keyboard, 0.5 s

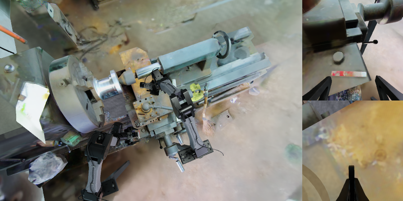R -15 1119 352, -41 91 5, 12 0 99, 9. L -117 1181 19, 79 60 7, 11 -3 -99, 80. Camera 2098, -1 97 24, 100 1 0

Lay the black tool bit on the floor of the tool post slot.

R> x9 L> w1 e1 x1
